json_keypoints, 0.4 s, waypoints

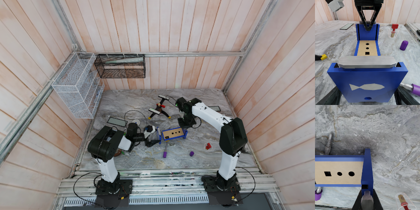R 316 -131 98, 1 -1 -100, 20 -98 1, 12. L 279 53 67, 19 -95 -24, -98 -20 2, 78. Camera -117 59 880, 63 -1 -78, -2 -100 0
{"right": {"points": [314.9, -129.4, 217.7, 312.9, -114.9, 97.6, 319.2, -146.3, 97.9]}, "left": {"points": [255.8, 167.2, 96.7, 231.2, 43.2, 68.2, 327.0, 63.2, 66.6]}}

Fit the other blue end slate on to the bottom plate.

{"right": {"points": [315.0, -129.5, 218.0, 314.2, -120.8, 97.9, 318.1, -140.4, 98.1]}, "left": {"points": [258.4, 160.2, 84.9, 240.3, 36.8, 60.1, 322.4, 53.4, 59.1]}}
